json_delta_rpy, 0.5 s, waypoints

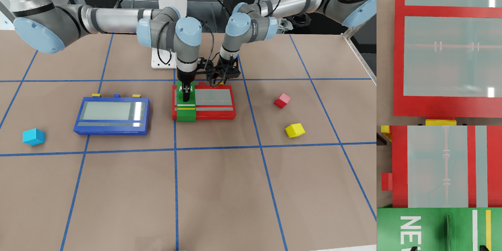R 361 47 99, -1 -1 -100, 100 -2 -1, 78. L 257 232 54, -1 0 -100, -2 -100 0, 52. Camera 803 7 704, -41 7 -91, 5 100 5

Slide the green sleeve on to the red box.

{"right": {"position": {"x": 0.8, "y": 0.5, "z": 42.4}, "rotation": {"roll": 0.0, "pitch": -0.1, "yaw": 0.0}, "grip": 1.00}, "left": {"position": {"x": -6.8, "y": 2.0, "z": 27.5}, "rotation": {"roll": 0.1, "pitch": 0.1, "yaw": 0.0}, "grip": 0.64}}
